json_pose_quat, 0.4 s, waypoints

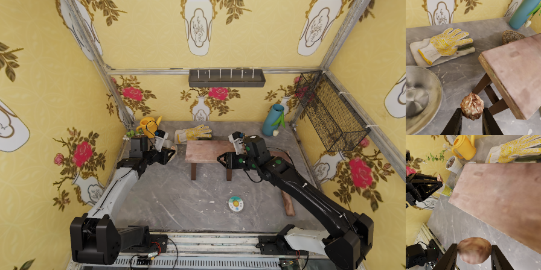R 288 -42 256, 43 70 -57, 38 -71 -59, 36. L 359 201 210, 62 -55 -56, -50 -83 26, 21. Camera -95 25 890, 63 3 -77, 1 -100 -2
{"right": {"position": [0.288, -0.042, 0.256], "rotation": [0.366, -0.881, -0.096, -0.284], "gripper": 0.036}, "left": {"position": [0.359, 0.201, 0.210], "rotation": [0.235, 0.865, -0.179, 0.407], "gripper": 0.021}}

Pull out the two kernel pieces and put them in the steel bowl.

{"right": {"position": [0.331, -0.066, 0.244], "rotation": [0.108, -0.912, -0.217, -0.331], "gripper": 0.030}, "left": {"position": [0.427, 0.269, 0.117], "rotation": [0.055, 0.971, -0.039, 0.229], "gripper": 0.016}}
